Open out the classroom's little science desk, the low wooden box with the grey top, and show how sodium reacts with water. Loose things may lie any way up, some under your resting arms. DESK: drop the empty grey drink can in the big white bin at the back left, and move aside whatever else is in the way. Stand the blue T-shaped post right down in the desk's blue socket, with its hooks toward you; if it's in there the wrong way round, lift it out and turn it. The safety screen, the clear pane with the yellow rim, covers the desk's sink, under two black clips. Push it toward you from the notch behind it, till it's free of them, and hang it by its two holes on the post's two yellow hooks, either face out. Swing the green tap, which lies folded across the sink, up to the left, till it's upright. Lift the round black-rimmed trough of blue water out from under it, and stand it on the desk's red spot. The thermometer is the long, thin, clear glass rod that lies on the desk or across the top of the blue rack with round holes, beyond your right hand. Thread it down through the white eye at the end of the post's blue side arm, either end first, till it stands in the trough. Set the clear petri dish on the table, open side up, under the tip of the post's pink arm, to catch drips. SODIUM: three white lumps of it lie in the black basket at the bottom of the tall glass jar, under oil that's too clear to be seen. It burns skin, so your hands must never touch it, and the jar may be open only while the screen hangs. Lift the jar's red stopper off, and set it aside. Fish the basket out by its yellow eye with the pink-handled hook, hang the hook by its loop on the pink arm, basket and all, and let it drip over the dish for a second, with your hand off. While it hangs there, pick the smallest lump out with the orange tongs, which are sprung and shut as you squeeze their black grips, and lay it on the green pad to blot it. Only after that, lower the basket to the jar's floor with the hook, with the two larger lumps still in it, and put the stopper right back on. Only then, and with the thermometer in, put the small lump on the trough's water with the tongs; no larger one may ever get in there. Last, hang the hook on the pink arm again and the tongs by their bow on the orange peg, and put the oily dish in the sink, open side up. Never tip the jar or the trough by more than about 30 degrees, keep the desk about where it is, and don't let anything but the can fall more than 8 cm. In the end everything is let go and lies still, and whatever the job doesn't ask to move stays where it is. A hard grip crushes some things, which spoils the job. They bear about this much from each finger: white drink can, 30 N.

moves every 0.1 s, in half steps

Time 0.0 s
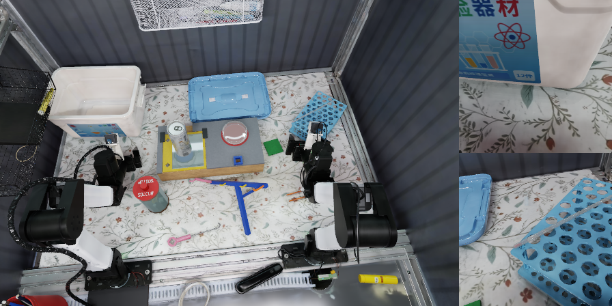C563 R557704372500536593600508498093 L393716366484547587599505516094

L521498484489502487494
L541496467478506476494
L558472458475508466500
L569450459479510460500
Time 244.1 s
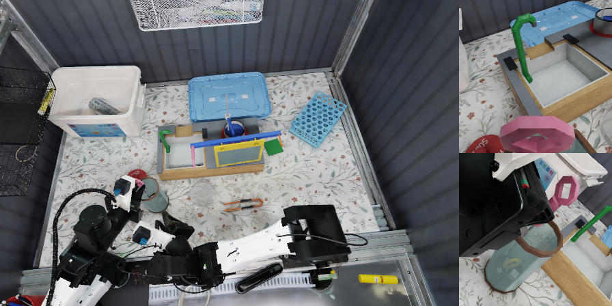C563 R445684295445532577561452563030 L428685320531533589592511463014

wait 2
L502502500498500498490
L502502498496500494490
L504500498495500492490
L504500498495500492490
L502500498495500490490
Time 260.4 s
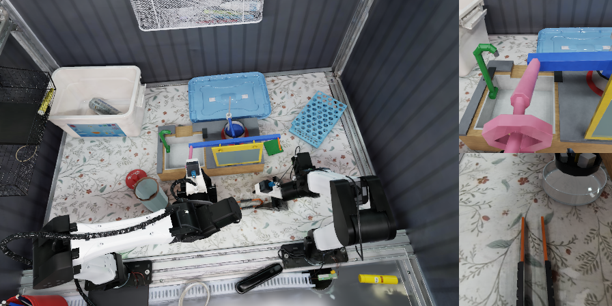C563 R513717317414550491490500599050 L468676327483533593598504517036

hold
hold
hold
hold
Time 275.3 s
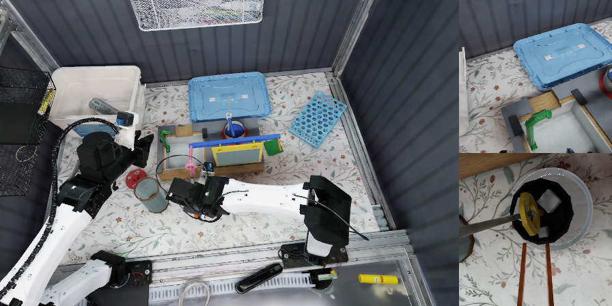C563 R469703311476593528596527492030 L434661349530542585594500467036

R497526510
R499524508
R502526506
R504526506500498496500
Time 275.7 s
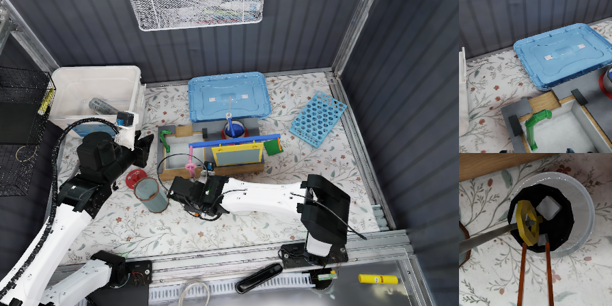C563 R469705312476593528596527492030 L434661349530542585594500467036

R504526506
R502520504
R502514502
R502512500
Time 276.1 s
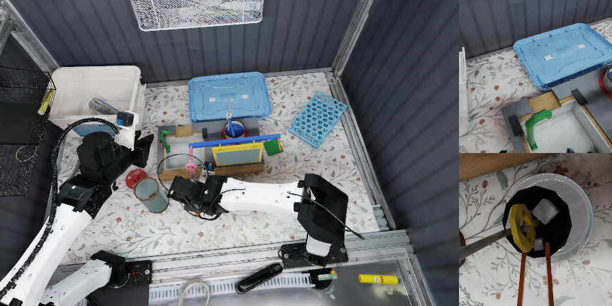C563 R469706313477593528596526492030 L434661349530542585594500467036

R502512500
R502512500
R502510500
R500506500
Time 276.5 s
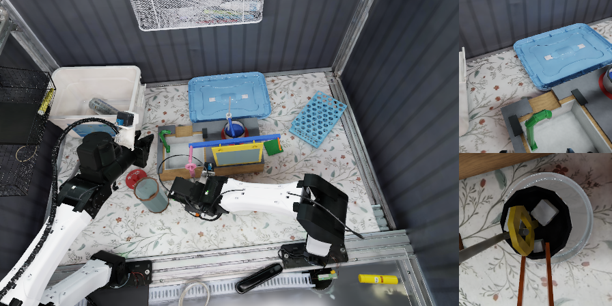C563 R469707313477593528596526493030 L434661349530542585594500467036

hold
hold
hold
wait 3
R502502500500500500495
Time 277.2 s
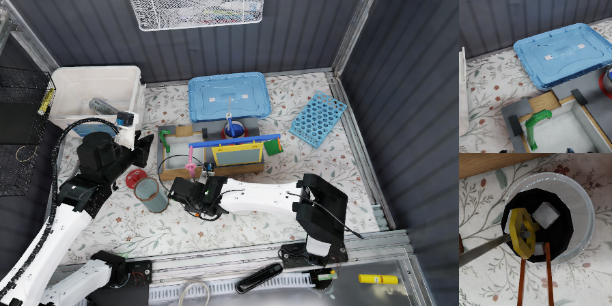C563 R469708313477593528596526493029 L434661349530542585594500467036

R502502500500500500495
hold
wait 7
R504490496500502498500
R509484493
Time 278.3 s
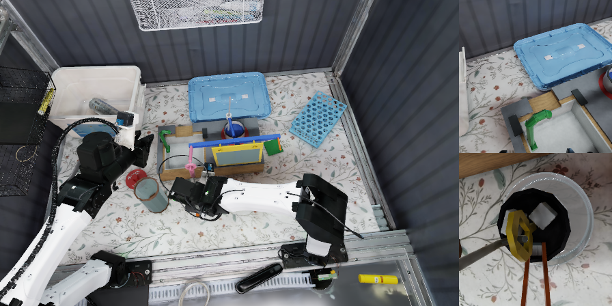C563 R469708313478593528597525493027 L434661349530542585594500467036

R512476481
R512468473500504498500
R507458462500502502500
R502450456
